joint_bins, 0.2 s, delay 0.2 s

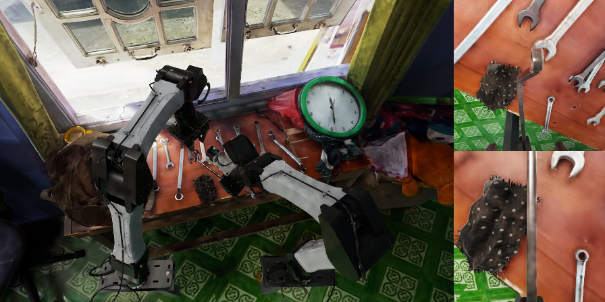R joints 34 82 48 -31 -8 -14, 255 -29 78, 27 35 -90, 76 -65 -3, 6. L joints -23 116 113 -88 9 -70, 340 63 165, -8 -13 -99, 74 -67 3, 40. Camera -99 -10 848, 52 -2 -86, -3 -100 1

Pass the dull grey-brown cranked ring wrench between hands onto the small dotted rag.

128 127 127 129 128 128 0 128 129 130 127 128 128 107
